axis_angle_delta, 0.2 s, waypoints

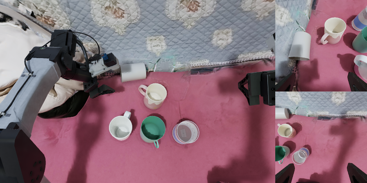R 277 -296 362, 50 -1 -86, 6 -100 5, 91. L 405 93 182, 10 -68 -72, -99 -15 0, 92. Camera 109 12 744, 40 -3 -92, -6 -100 0

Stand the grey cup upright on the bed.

right position: 0.0 0.0 0.0; rotation: -0.24 -0.97 -0.01 0.1; gripper: 9.2
left position: 3.7 -1.3 -2.1; rotation: 0.98 0.16 -0.09 5.4; gripper: 9.2
